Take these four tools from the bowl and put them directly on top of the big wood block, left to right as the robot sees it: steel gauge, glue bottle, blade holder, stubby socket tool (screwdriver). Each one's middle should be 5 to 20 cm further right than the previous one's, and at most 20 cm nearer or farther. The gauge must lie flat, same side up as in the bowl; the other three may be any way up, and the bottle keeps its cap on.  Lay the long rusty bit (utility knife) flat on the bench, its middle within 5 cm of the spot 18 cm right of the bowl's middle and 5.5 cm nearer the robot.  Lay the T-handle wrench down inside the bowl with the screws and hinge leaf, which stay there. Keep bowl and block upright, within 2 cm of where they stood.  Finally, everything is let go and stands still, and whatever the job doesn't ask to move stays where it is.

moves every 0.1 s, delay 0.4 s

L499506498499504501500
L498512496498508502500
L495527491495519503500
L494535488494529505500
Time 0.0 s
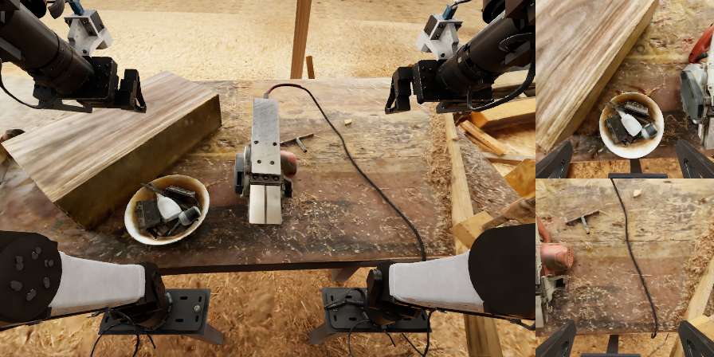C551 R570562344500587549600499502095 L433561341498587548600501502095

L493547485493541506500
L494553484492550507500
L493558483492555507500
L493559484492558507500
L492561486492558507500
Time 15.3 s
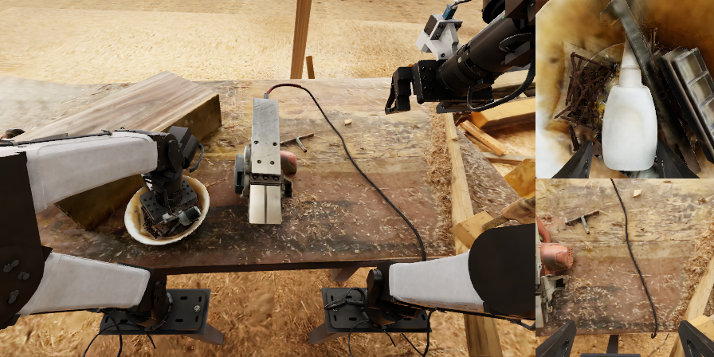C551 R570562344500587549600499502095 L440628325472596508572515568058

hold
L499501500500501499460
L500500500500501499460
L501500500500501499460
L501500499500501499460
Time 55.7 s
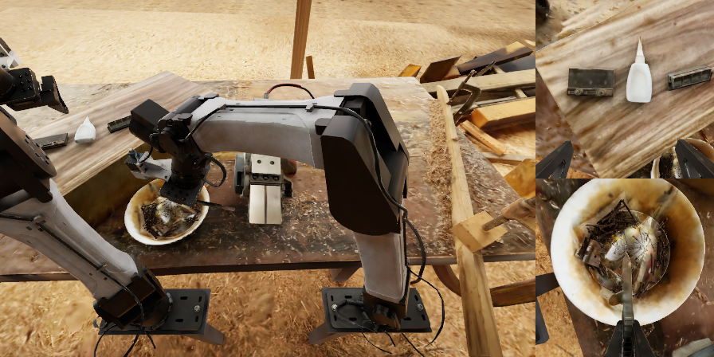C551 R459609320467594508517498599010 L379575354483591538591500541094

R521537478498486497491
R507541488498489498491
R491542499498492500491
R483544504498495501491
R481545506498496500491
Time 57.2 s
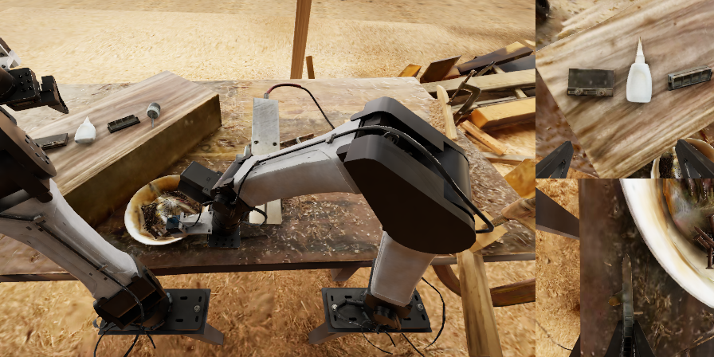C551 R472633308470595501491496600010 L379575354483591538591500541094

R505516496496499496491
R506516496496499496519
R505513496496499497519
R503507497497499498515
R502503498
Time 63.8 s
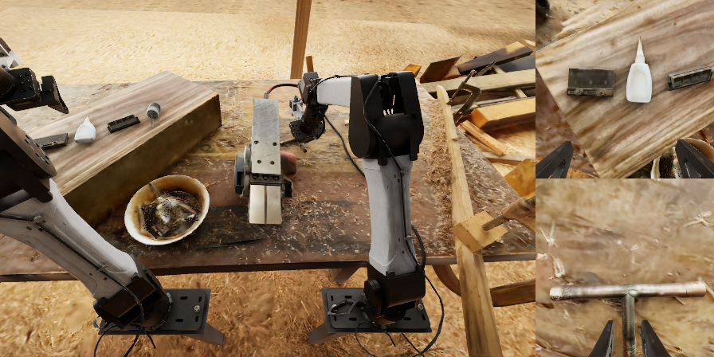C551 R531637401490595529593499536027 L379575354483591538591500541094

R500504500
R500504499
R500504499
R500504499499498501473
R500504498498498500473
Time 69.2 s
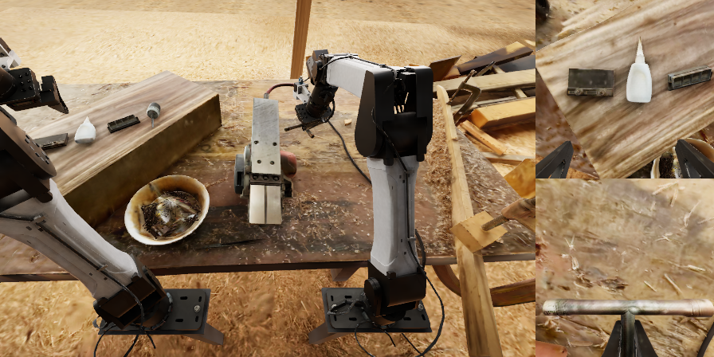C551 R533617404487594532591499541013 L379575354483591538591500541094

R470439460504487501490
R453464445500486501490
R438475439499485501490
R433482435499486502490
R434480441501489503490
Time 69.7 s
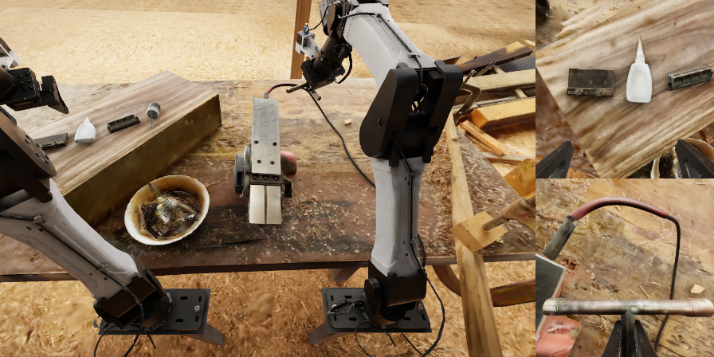C551 R531584404481587546587493549013 L379575354483591538591500541094

R438481445502492503490
R439481448503493503490
R440482448503493503490
R440482447503494503490
R442482447503494504490
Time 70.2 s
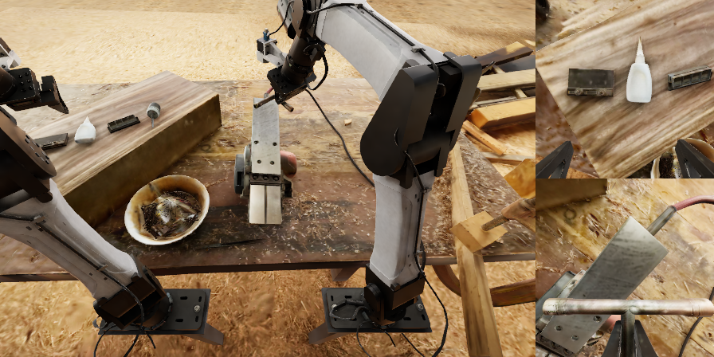C551 R501582377473590534573497568013 L379575354483591538591500541094

R442483447502495504490
R443483447502495504490
R442482448502495504490
R441485450501494503490
R442493450499494501490
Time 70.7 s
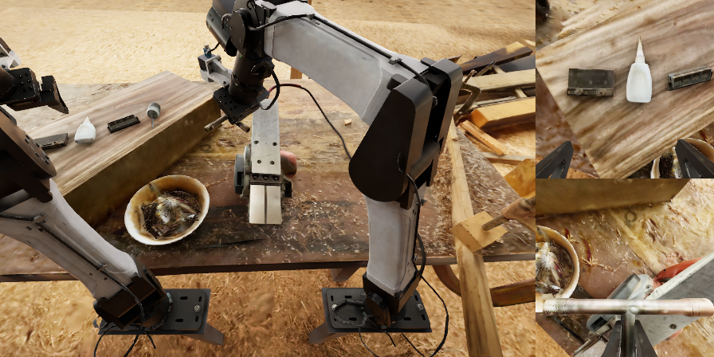C551 R477582356468590528564499577013 L379575354483591538591500541094

R450508455498495498490
R458517458497495496490
R474534470497495494490
R483545480497494493490
R494558491498494492490
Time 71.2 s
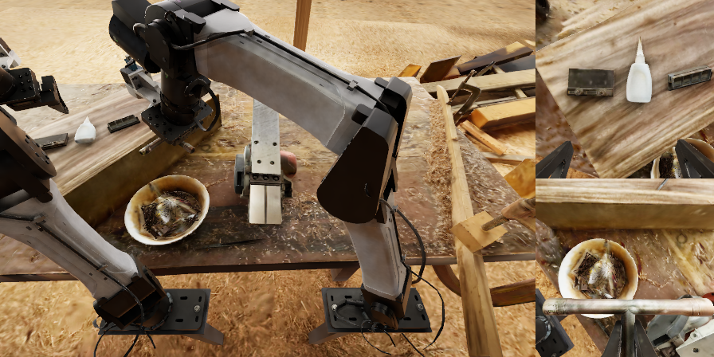C551 R450579335460588524553501585013 L379575354483591538591500541094

R494564498499493494490
R493562500500493496490
R491555502501493500490
R488542503502494503490
R489535503502496504490
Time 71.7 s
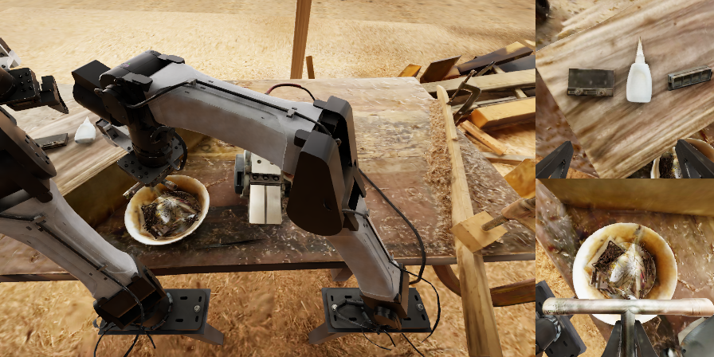C551 R445601325471595515547500588013 L379575354483591538591500541094

R488525503502497505490
R490520502502498505490
R492513501502498504490
R494509501501498503490
R495504501501498502490
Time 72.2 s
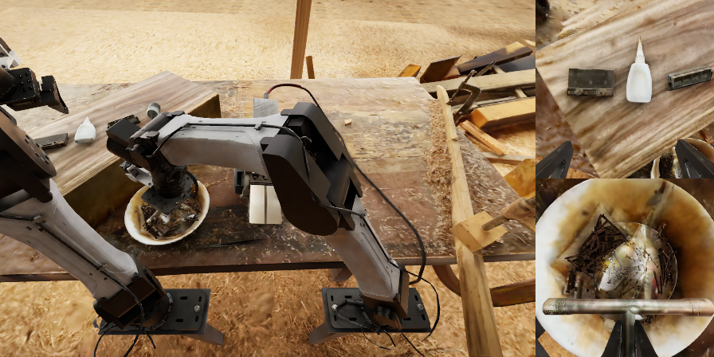C551 R445621325474596513543499590013 L379575354483591538591500541094

R496503500
R498503499
R500503499
R500502498
R500502498
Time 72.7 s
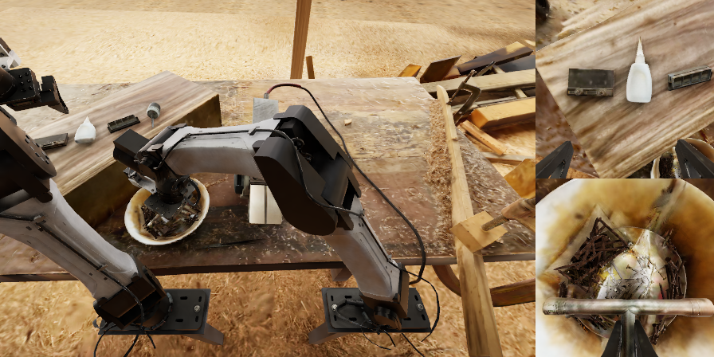C551 R443625326471595515543499590013 L379575354483591538591500541094

R500501498500498500516
R500501499500499500516
R501501499500499500513
R502501499
R502501499
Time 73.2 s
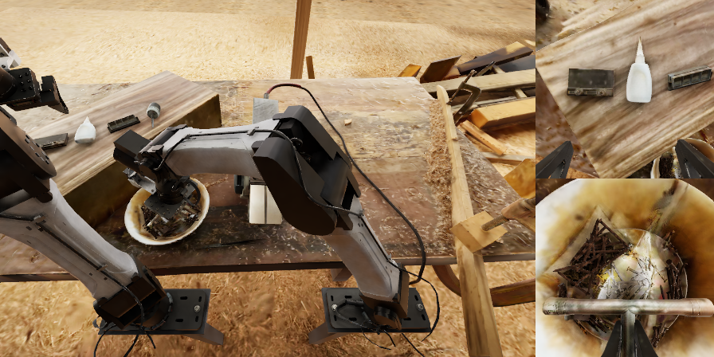C551 R443625326471595515542499591014 L379575354483591538591500541094

hold
hold
hold
hold
hold
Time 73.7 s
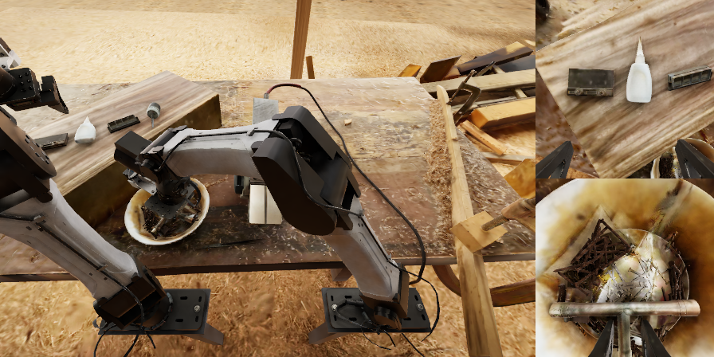C551 R443626326471594514541499591027 L379575354483591538591500541094

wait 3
R501494499
R502489499
R504476498
R505462498
R510442496
R516426493501500504500
R522422490501500504540
R525427488501500503540
R523447489501500501540
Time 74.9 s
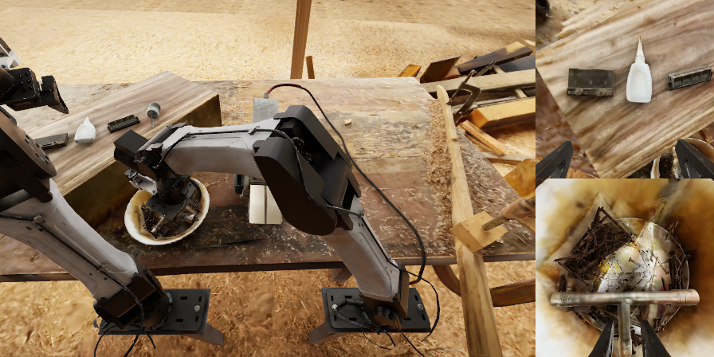C551 R445622325474596513541499591027 L379575354483591538591500541094

R520465491500500499529
R513480495500501499519
R508486497500501500505
R503487499
R501486500
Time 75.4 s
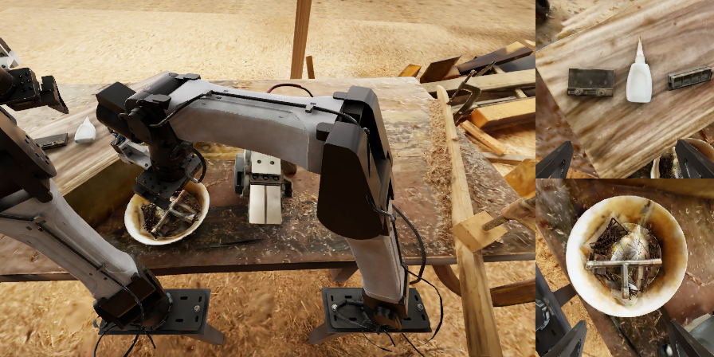C551 R452599321470595514541499591089 L379575354483591538591500541094

R500485501502501503500
R500485501502501503500
R500486501502501503500
R499489501501500503500
R500494501
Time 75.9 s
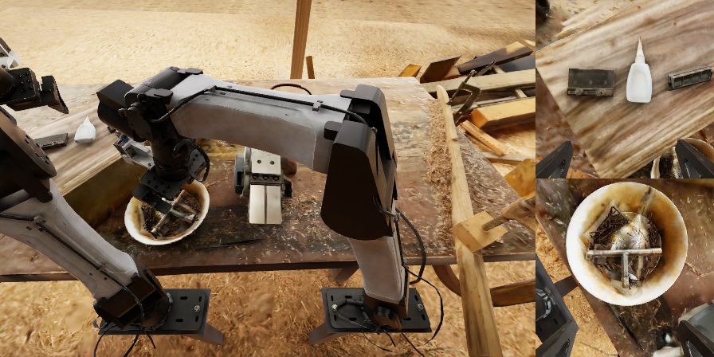C551 R454599321473596513541499591094 L379575354483591538591500541094

hold
R500502500
R499502500
R500502500
R499502500
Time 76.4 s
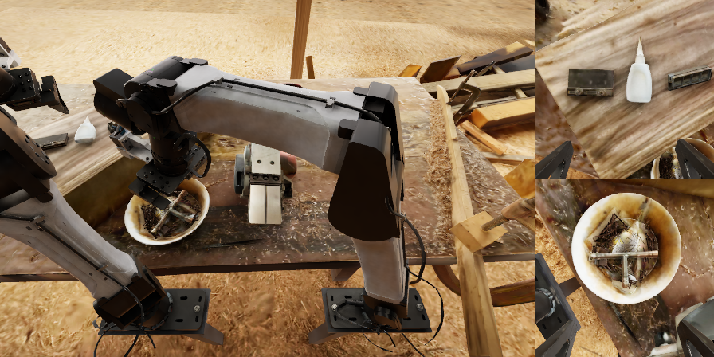C551 R454595321470594514541500591094 L379575354483591538591500541094

R499502500
R499502500
R500502500
R499503500
R499503499
R499503499
R500503500
R500503500
R500503500
R500502500
R500502500
R500502500
R500502500
R500502500
R500502500
R500502500
R500502500
R500502500
R500502500
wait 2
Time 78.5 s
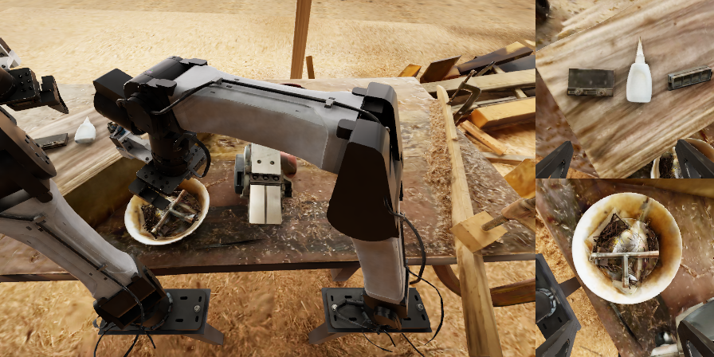C551 R454595321470594514541500591094 L379575354483591538591500541094

done
